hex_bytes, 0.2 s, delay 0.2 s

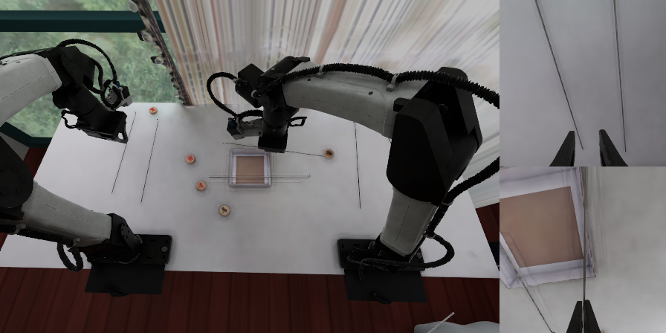R 53 550 302, 1 100 0, 16 0 99, 2. L -361 533 323, 1 100 1, 98 -1 -21, 23. Camera 614, -1 91 41, 100 1 0

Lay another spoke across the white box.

8B77FF83E7F780A77CFFF8197BE8B2800818771BDF
